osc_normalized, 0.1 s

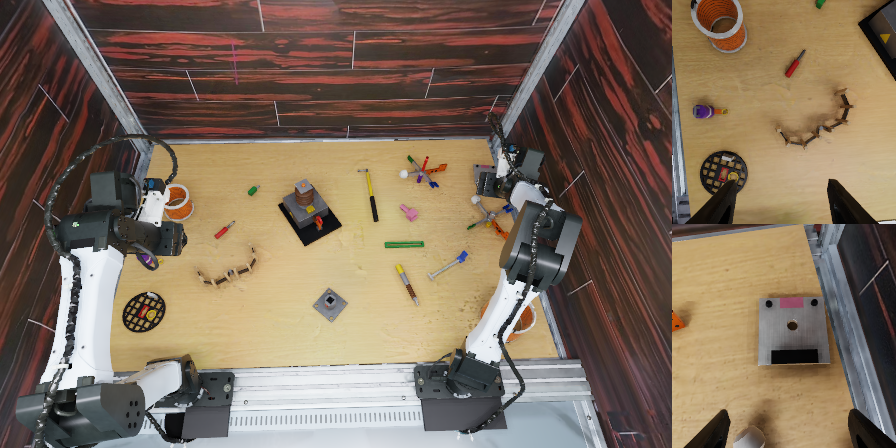R 519 -495 66, 64 -8 -76, -15 -99 -2, 77. L 266 321 239, 42 -6 -91, -8 -100 2, 64. Camera -108 -8 936, 50 -3 -86, -3 -100 1

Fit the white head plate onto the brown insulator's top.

[0.021, -0.013, -0.024, -0.002, -0.007, -0.001, -0.66, -0.029, 0.011, -0.001, -0.004, 0.001, 0.021, -0.39]
